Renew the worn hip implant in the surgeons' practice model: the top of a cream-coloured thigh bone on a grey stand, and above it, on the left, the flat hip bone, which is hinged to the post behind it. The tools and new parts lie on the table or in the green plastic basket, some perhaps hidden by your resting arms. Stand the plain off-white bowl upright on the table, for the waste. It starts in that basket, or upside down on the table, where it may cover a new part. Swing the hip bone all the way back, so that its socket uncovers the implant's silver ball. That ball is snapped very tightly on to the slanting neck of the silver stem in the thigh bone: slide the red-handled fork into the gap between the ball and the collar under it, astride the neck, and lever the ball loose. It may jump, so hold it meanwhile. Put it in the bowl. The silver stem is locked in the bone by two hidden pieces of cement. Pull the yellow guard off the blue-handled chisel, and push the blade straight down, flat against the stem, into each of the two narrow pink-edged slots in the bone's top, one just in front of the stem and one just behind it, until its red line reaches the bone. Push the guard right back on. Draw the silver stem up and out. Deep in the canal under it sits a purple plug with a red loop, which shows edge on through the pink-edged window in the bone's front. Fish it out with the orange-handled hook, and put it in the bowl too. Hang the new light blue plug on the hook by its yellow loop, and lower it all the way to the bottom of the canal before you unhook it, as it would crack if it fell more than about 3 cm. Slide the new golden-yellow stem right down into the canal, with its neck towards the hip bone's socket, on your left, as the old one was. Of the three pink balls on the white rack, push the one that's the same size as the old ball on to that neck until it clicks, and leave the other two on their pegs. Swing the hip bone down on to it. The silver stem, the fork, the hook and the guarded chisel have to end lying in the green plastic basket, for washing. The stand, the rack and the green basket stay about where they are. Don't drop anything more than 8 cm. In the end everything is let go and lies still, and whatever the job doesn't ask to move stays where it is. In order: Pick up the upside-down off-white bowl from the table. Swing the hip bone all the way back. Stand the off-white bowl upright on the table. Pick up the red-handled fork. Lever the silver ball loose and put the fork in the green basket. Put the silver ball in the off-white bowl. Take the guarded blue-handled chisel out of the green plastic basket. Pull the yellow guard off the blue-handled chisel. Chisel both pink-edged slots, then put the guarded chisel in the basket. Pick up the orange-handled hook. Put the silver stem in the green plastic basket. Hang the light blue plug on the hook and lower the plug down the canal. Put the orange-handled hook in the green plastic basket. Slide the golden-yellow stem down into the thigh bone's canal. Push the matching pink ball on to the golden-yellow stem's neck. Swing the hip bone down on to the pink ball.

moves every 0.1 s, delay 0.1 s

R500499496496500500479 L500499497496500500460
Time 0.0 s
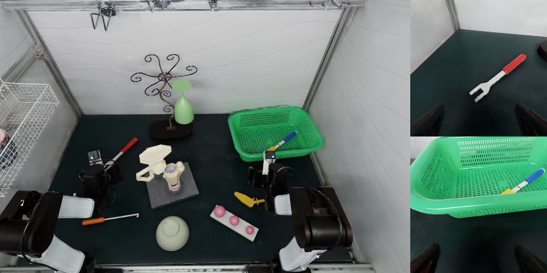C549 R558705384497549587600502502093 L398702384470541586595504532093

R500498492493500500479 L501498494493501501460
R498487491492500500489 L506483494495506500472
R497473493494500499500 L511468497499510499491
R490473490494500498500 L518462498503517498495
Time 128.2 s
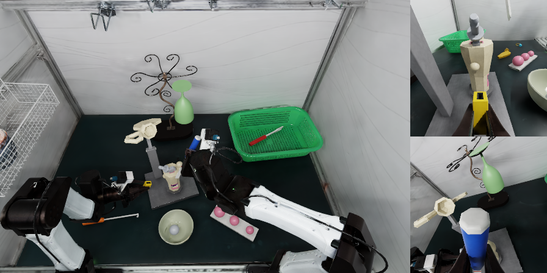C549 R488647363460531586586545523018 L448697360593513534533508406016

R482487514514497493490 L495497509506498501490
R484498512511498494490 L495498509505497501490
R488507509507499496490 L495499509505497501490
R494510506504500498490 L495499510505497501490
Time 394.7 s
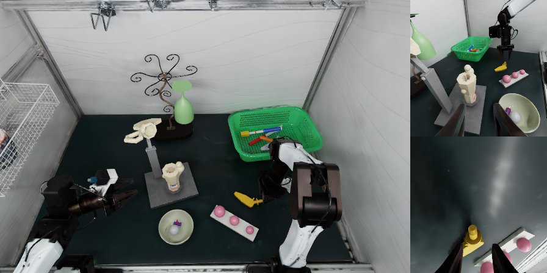C549 R556709354481596481510482402037 L446665342584520550550505414038

R500516506
R499515504
R498515504
R497516504
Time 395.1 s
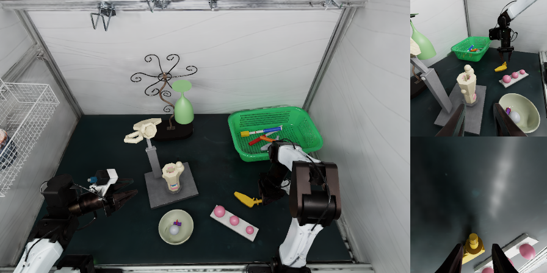C549 R556712354481596481510483402037 L446665342584520550550505414038

R497514504
R497512502
R497511501500498501500
R498509502
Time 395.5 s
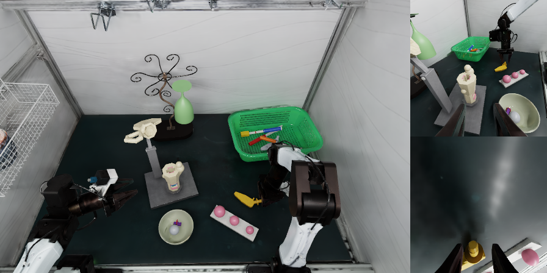C549 R556715353481596481510483402037 L446665342584520550550505414038

R498508503
R498507503
R498507503
R498507503
R498506503
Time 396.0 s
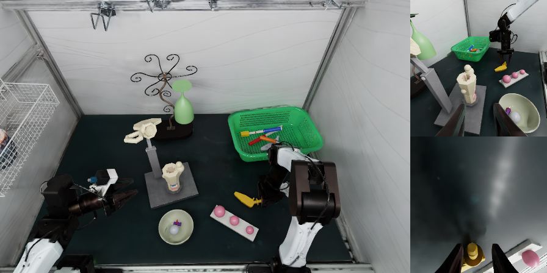C549 R556715354481596481511482402037 L446665342584520550550505414038

R498505502
R498503502
R498502501
hold
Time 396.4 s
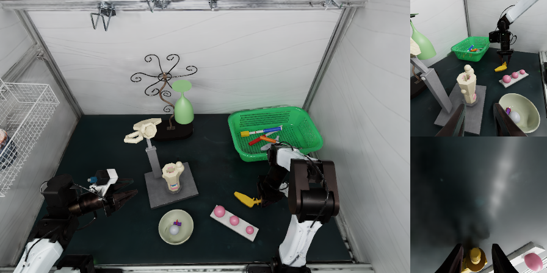C549 R556716354481596481512483402037 L446665342584520550550505414038

hold
hold
hold
hold
R500500500500500500463
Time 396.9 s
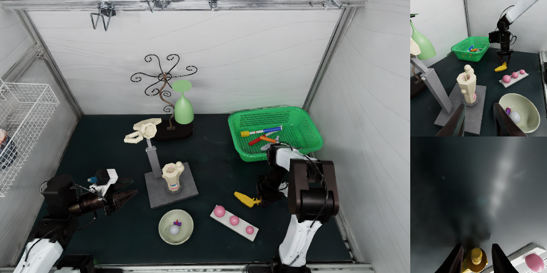C549 R556717354481596481512483402037 L446665342584520550550505414038

R500500500500501500463
R500500500500500500484
R500500500500500500490
R501499500500501500490
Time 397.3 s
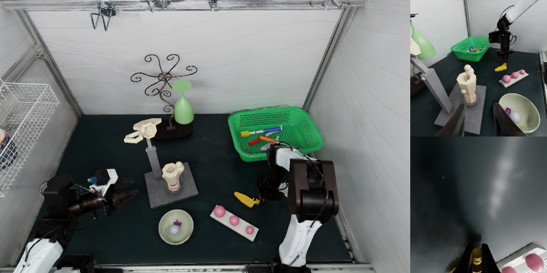C549 R555717354481596481512483402012 L446665342584520550550505414038

R500500500500500500490
R500500500
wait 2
R500500499
R500499500
hold
R500495496498500500490 L500500503497500497500
R500490493497500500490 L500500505495501495500
R500480494498500498490 L500505510490501491500
R500470497500499497490 L498510514485501489500
R495463505508496494490 L497517517481501487500
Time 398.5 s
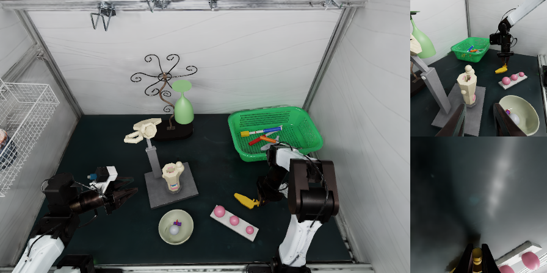C549 R555716352481596478513480403012 L446666344585519549550498414038

R492458512515494491490 L496518518479501487500
R486460511518490488490 L496520518479501486500
R483464509518489487490 L496519518480500486500
R482468507517488486490 L497519517480500486500
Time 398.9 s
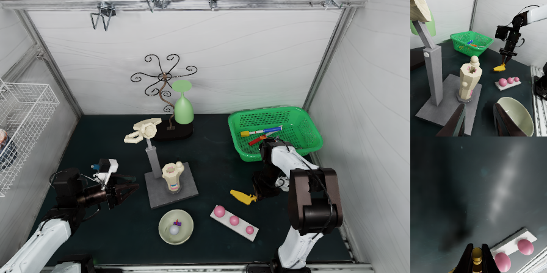C549 R550706354489599488522491403012 L444675350587520546550470418038

R482470507517488485490 L497516517481500486500
R484470508518488484490 L497512516483501487500
R486469510518489484490 L496511515484501488500
R488467512519489483490 L498506510488501491500
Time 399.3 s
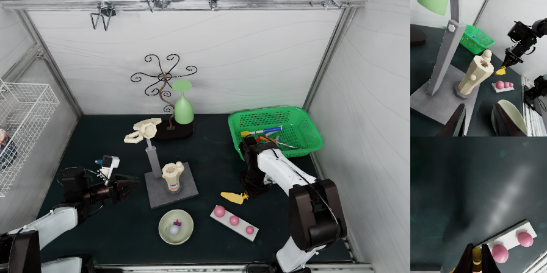C549 R540699353504600502542501409012 L443684357589518543545443431038

R489464515520489483490 L498502508492501493500
R487459516521487483490 L499497505497501496500
R485456516521487484490 L499496503500501497500
R483455515521486485490 L499495502
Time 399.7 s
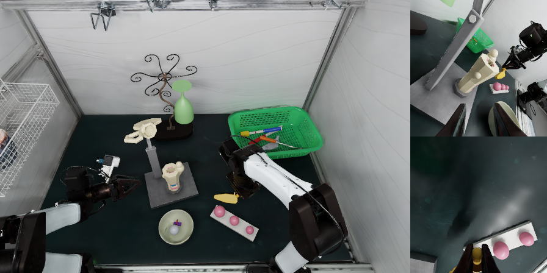C549 R532693354516597518558505419012 L442686358589517542542436436038

R483454515520485485490 L499496502
R483454515520485485490 L499498501
R483453515520484485490
R482454515519483485490
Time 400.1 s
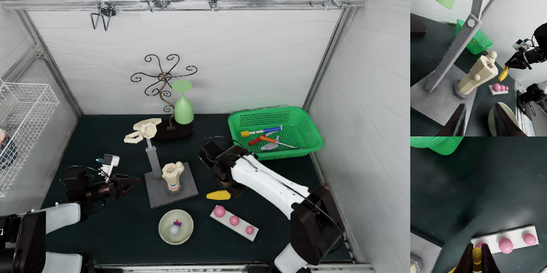C549 R523683355522591536574508433012 L442685358590516541541436435038

R481455515518483484490
R480456516518482484490 L500498501
R478457517518482483490
R478457516518482483490
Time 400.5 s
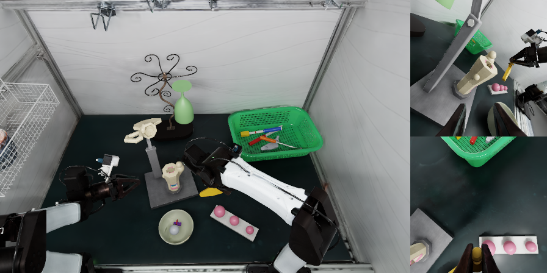C549 R514674356524582552587506451012 L442685358590516541541436435038

R476455517519482484490 L500499502
R475454517519482484490
R474454517520482485490
R471453518520482485490
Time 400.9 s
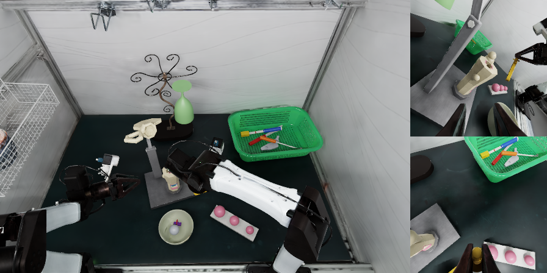C549 R505666357522572566596497471012 L442685358590515541541436435038

R470453518521483485490
R466452519522483486490
R465452518523484487490
R464452517523484487490
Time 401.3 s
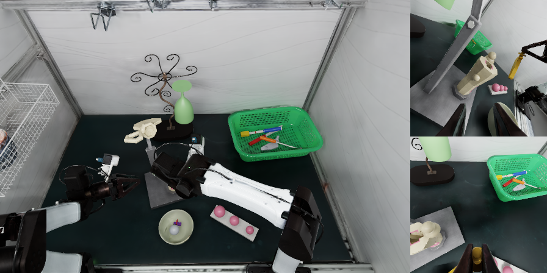C549 R495659359517560578598484491012 L442685358590515541541436435038

R463451517524485487490
R462452517524487487490
R462453516525489488490
R462457515524491488490
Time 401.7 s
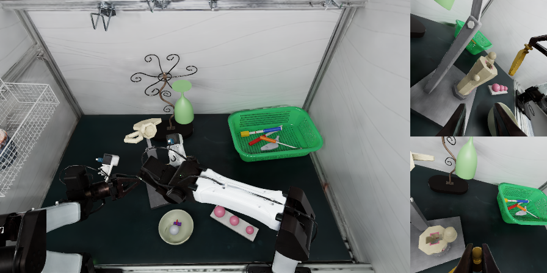C549 R484654361509546589594468507012 L442685358590515541541436434038

R463459513524493488490
R465467512523496486490
R467474511522498485490
R470482509520501484490
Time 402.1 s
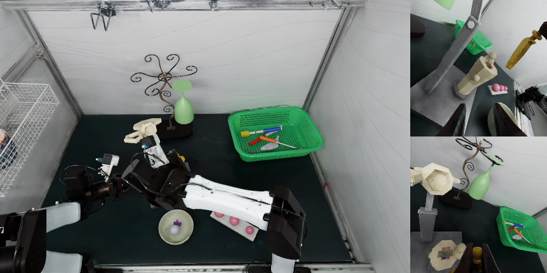C549 R473650363504531595587452512012 L442685358590515541541436434038

R474484508518503486490
R483481506515505492490
R489482504513505496490
R494483503512506499490
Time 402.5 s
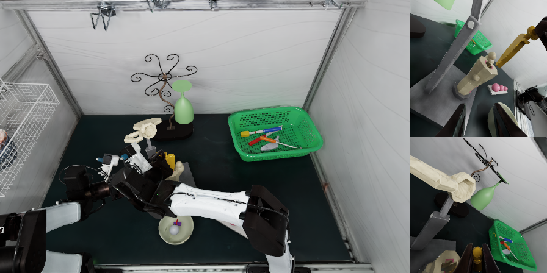C549 R464653365505519598575434509012 L442685358590515541541436434038

R494487502511506500490
R495489501509505502490
R498489500507505504490
R501489500506504506490
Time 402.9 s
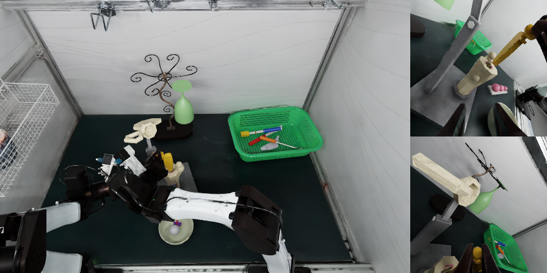C549 R461655365507512599570428504012 L442685358590515541541436434038

R502490500506504506490
R502493499505504506490
R501494499504504506490
R501493499504504506490
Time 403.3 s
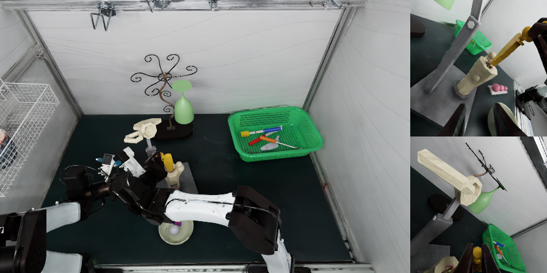C549 R460656365508510599568427502012 L442685358590515541541436434038

R502491499504504507490
R503489500504503507490
R503488500504503507490
R503488500504503507490
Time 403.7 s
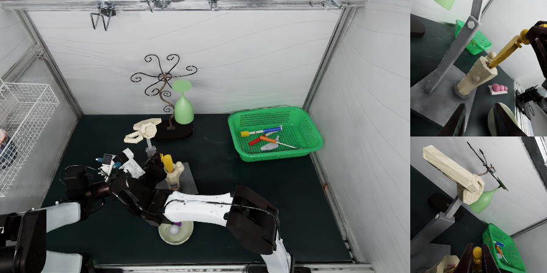C549 R460657365508510599568426502012 L442685358590515541541436434038

R503486500504503508490
R503487500504503508490
R503488500503503507490
R502490499503502505490
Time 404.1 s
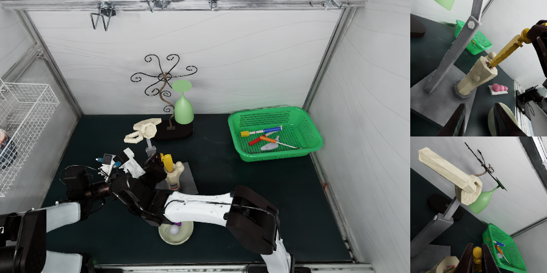C549 R460656365509509599569428500012 L442685359590515541541436435038

R501492499502501504490
R500493500501501503490
R500496500
R500497500
